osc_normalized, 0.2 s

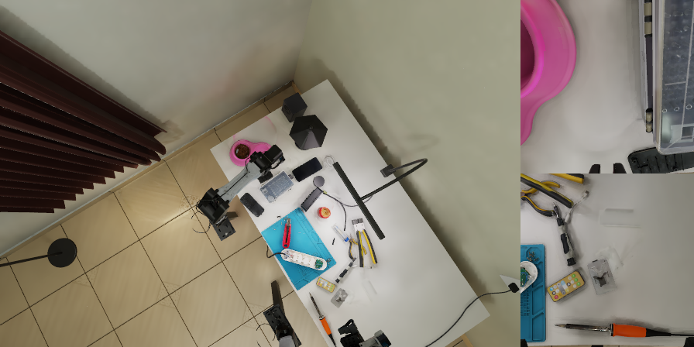R 274 -343 309, 47 2 -88, 1 -100 -1, 95. L 294 366 114, -2 -3 -100, -3 -100 3, 9. Camera 207 216 1360, 7 12 -99, 85 -52 -1

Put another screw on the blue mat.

[0.000, 0.000, 0.000, 0.000, 0.000, 0.000, -1.00, -0.011, 0.180, 0.002, 0.004, 0.002, 0.051, 0.82]
